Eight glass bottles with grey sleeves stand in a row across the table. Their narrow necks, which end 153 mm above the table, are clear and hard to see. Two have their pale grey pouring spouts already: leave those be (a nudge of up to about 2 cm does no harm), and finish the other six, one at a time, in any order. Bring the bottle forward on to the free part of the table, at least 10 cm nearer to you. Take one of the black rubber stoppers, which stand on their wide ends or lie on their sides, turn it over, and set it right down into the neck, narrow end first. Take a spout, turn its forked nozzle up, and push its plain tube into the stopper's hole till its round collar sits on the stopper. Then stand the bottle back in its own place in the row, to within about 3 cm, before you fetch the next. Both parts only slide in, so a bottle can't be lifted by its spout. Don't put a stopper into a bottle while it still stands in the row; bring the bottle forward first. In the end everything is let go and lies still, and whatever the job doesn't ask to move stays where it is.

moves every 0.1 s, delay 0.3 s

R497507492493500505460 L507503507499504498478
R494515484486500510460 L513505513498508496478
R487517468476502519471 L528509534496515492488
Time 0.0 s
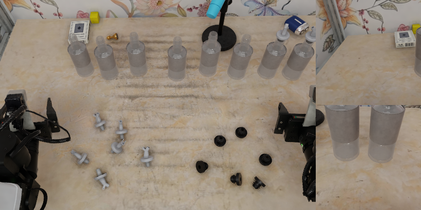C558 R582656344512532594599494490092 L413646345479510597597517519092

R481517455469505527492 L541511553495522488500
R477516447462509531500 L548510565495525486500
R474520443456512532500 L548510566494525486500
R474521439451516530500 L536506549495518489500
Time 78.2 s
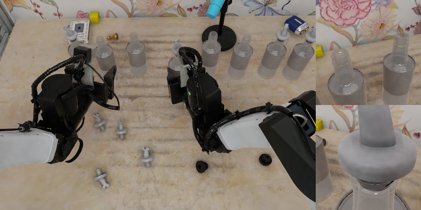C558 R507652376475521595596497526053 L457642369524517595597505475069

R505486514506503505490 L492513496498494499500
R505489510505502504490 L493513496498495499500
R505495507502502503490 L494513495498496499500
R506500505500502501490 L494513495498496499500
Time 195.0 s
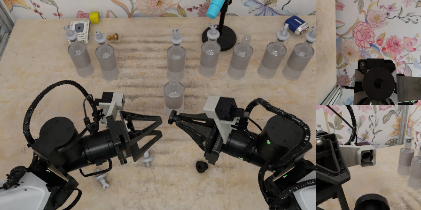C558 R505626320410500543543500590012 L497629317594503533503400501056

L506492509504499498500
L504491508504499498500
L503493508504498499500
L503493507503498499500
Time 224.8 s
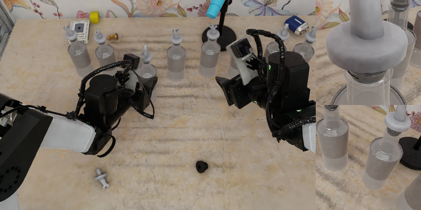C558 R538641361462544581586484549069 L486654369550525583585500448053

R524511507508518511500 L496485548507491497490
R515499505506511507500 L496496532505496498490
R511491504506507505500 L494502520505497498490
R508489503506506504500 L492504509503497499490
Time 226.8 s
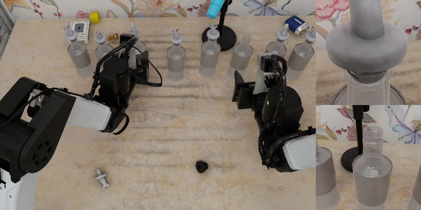C558 R553648366494518598600500506069 L478654391521518596598500479053

R499506505 L501500500500500500517
R499513509501499500500 L500500500500500500517
R498518522500499500500 L501500500500500500514
R497517534499499500500
R494502544 L499495493501501499500
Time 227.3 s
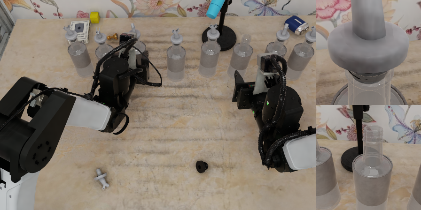C558 R553649366494518598600500506069 L478654391520517596598500480062

R492495546 L498489486502500499500
R493498539 L494485467
R494503532 L491479450503500498500
R495505521498498499500 L491474444503500498500
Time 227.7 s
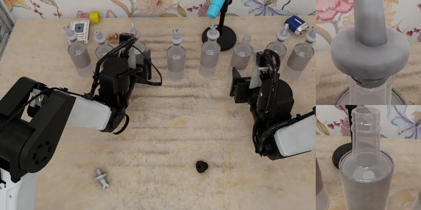C558 R554655374496520598600500504069 L478654391520517597598500480069

R496504515 L496474445504501497500
R496505508 L499484459503501498500
R497504506 L499494470500501499500
R497504505 L500496484
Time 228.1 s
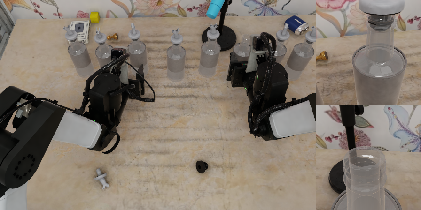C558 R553652385496517598600501504069 L473655379518520596598501481069

R497503504 L500493489
R497503504 L501490492
R497503504 L502490493
R497502504500499499464 L502491493
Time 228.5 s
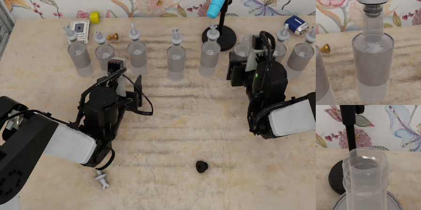C558 R553653386495518598600500505069 L472654370519520596598502480069

R499502503500499499464 L502491493
R499501501500500499481 L502493494
R500501500500500499482 L501496496
R500501500500500499482 L500501498
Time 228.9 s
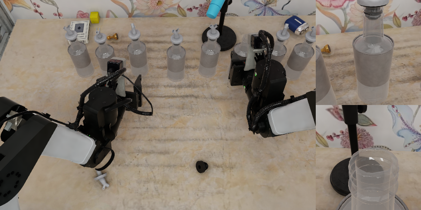C558 R552653387494518598600501506053 L472653369519519596598502480069

R500501500500500499482 L500503499
L500502500
L500502500
hold
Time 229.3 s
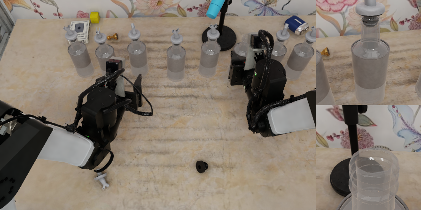C558 R552653387494518598600500506052 L472651368520518596598500480069

hold
hold
L500502500
hold
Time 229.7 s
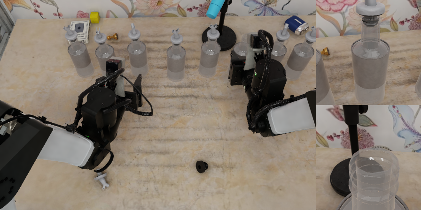C558 R552653387494518598600500506052 L472651368520518596598500480069

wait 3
R500484501503500501490
R499467502506500502490
R497459488507498502490
R494452474508496502490
R478457453507485502490
R461463441508475502490
R436469444507463502490
R419472451508454502490
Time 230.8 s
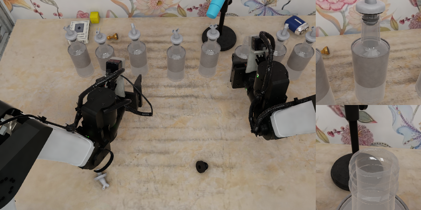C558 R552653382493520598600499508052 L472651368520518596598500480069

R412470458508450503490
R413471458508449504490
R417470460508452505490
R419470463508453505490
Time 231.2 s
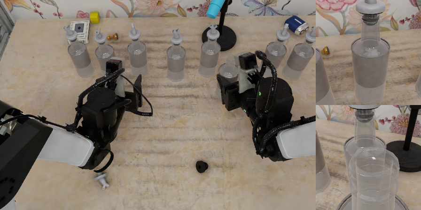C558 R536653367462524589592499539052 L472651368520518596598500480069

R433476473509462505490
R447483479508471505490
R469491487507483504490
R483494494506491504490
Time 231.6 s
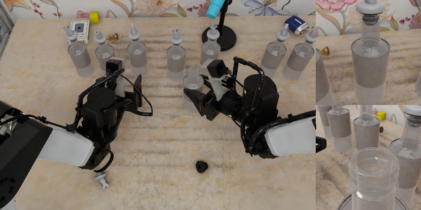C558 R512650358426521564565500576052 L472651368520518596598500480069

R491490498506495504490
R494493498504497503490
R495498497501498502490
R497502496499498501490
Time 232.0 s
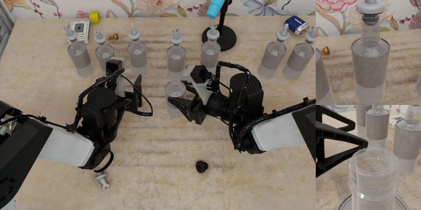C558 R504653355416520551552500586052 L472651368520518596598500480069

R497502496
R497502496
R497502497
R497502497
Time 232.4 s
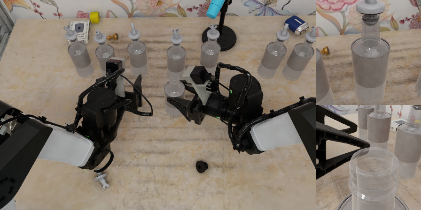C558 R503653355415517550551498586053 L472651368520518596598500480069

R498502497
R498502497
R498502497
R498502497
R498502497
R499502498
R499502498
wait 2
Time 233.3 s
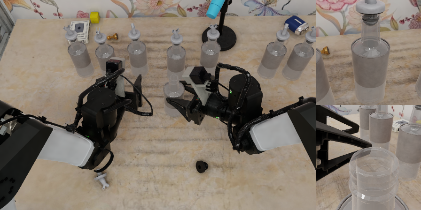C558 R502653355415517549550499587053 L472651368520518596598500480069

hold
R500501500499500499523 L507497497501506498506
R501501500499500499523 L514494494502512497506
R501501500500501500518 L523489483504525495500
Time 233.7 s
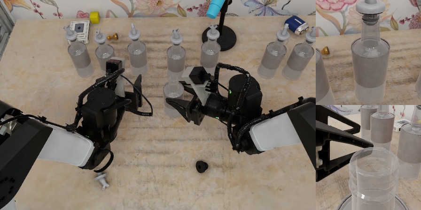C558 R502653355414517549549499587053 L472651368520518596598500480069

R501495502 L530484473507535494500
R509490497504500501500 L531478464509542493500
R516485492505499501500 L534469460512547492500
R533488480502500495500 L534465457514549492500
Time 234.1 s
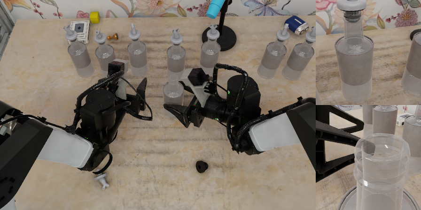C558 R502655354414520548549502587074 L476652365532519593595498468074

R546484473501501490500 L532467455515549493500
R547490461497500476500 L527473458514544495500
R539504452492497464500 L524480462512540497500
R529519446488492453471 L516488475509528499500
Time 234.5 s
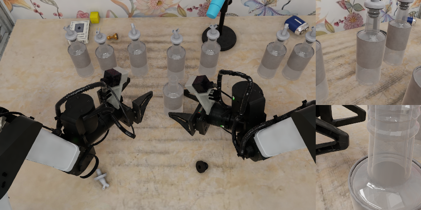C558 R505659350414524546548504588074 L482650358563513577578493438074

R527532441485488446471 L510493487506517500500
R524528446486483445483 L505495494505509500500
R527518450489479446500 L503497497503505500500
R528507454492476449500 L501498499503503500500
